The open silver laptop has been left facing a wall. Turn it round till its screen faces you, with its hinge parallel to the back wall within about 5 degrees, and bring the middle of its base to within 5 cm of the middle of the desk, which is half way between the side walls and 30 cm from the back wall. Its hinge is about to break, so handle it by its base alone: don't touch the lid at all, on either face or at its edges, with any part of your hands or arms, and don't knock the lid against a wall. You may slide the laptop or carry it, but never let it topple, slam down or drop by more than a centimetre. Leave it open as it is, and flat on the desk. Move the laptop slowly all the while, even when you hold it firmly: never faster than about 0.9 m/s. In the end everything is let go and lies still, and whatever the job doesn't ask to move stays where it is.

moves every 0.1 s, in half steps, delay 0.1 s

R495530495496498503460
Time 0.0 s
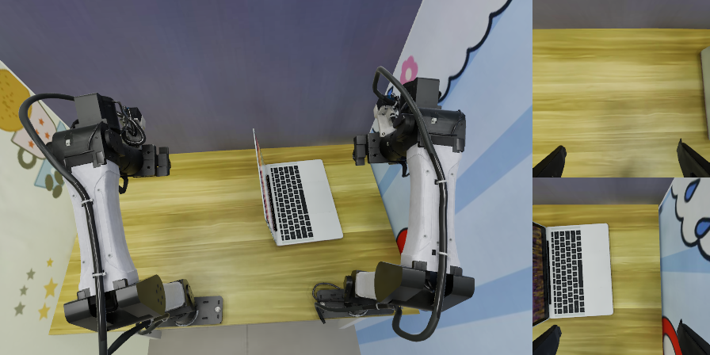C557 R564641360496589546600502506092 L428640352499588547600498506092

R492558487493498507460
R488572483491496509474
R483568480493494511492
R483566480496494513500
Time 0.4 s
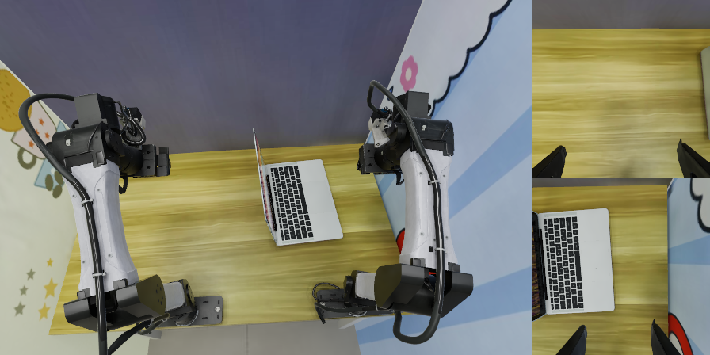C557 R564652358493592539600504506048 L428640352499588547600498506092

R481564480496494513500
R481566480496494515500
R481566482496494515500
R481566482496494515500
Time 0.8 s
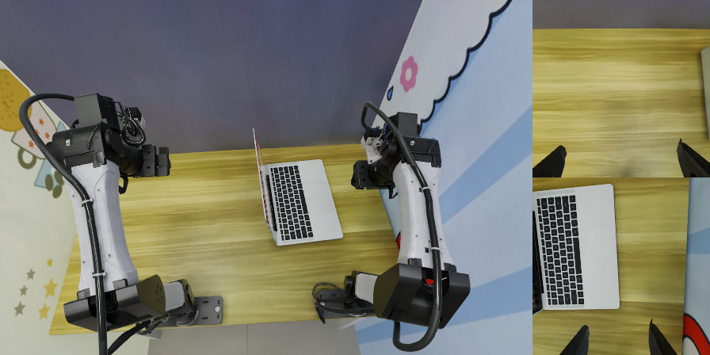C557 R562666355488594533599510507046 L428640352499588547600498506092

R480566483496492515500
R480568483498492514500
R480566485498492514500
R480566483496494515500
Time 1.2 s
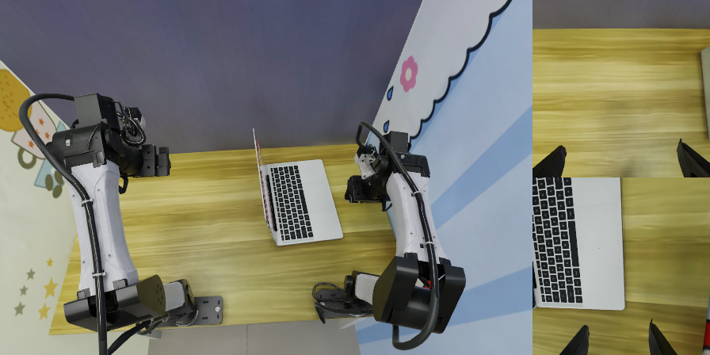C557 R560678352483595527598515508046 L428640352499588547600498506092

R480568483496494515500
R480566485496494515500
R482570484494494515500
R480574485494494517500
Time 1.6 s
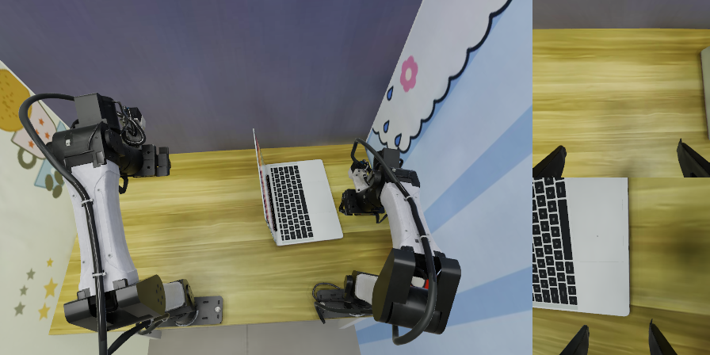C557 R557692348477595522597521510046 L428640352499588547600498506092

R482566484494494515500
R482560484494494515500
R485550490496494515500
R485542492496496513500
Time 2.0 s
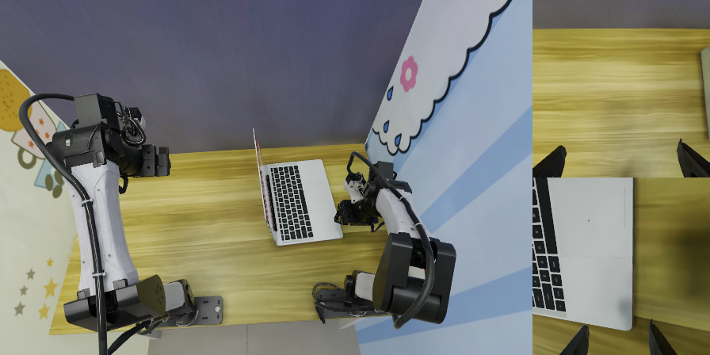C557 R556704345472594517596527510046 L428640352499588547600498506092

R487534496499496510500
R490528501503498508500
R492526501503498508500
R492522501501498506500
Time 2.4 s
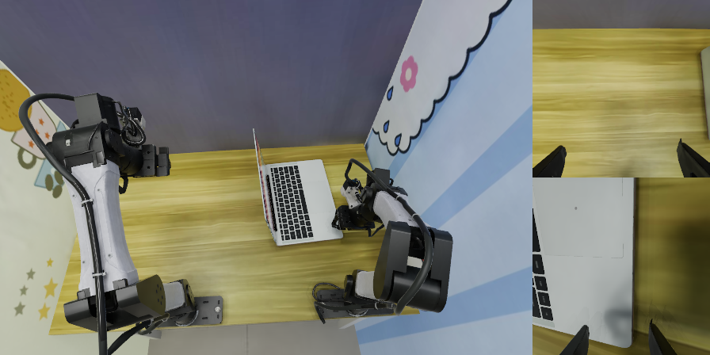C557 R555710344469594516595529511046 L428640352499588547600498506092

R494514501501498506500
R494512501503498506500
R494514503503498506500
R494516501503500506500
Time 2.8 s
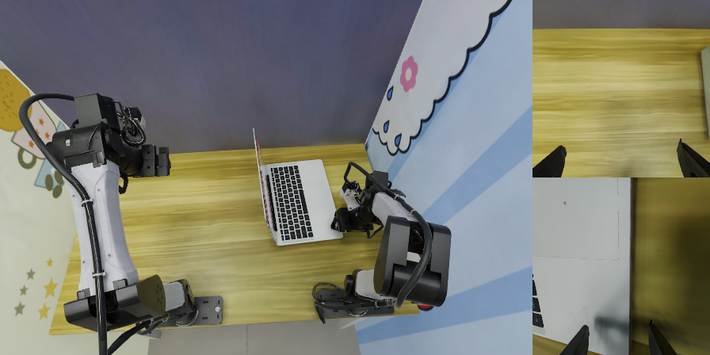C557 R555713344469594515595530511046 L428640352499588547600498506092

R494522499
R495522493
R494522487495498505500
R496522482492500503500
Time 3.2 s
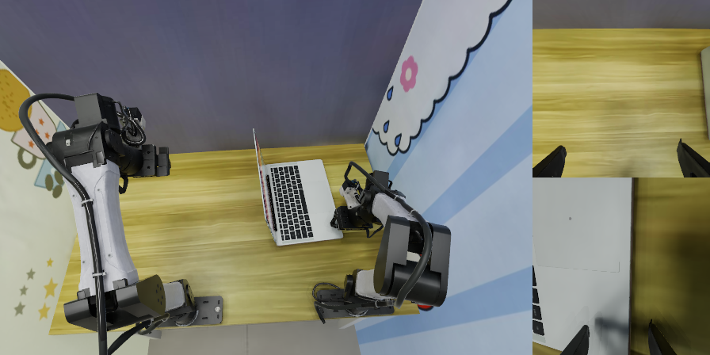C557 R555713346468593520595530512045 L428640352499588547600498506092

R494522483492498503500
R496522482492498503500
R496522482492498503500
R496522482492498503500
R496522482492500503500
R494522483492500503500
R496522482492500503500
R496522482492500503500
R496522482492500503500
R496522482492500503500
R492508483492500503500
R489494481492500503500
R483494482492500503500
R478494489
R475494497501500504500
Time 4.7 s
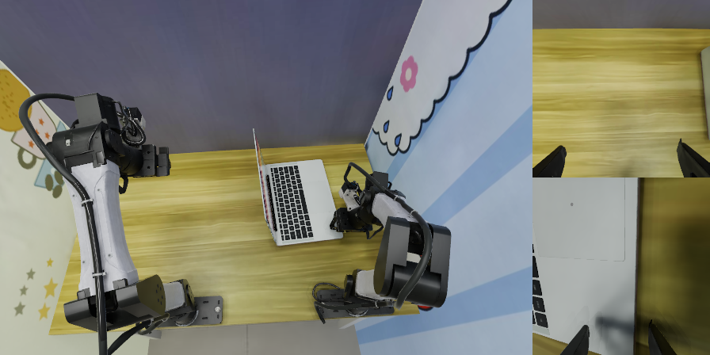C557 R554713344467593516594531511045 L428640352499588547600498506092

R473494498501500506500
R473492498503498510500
R470490500504498514500
R457486494502496518500
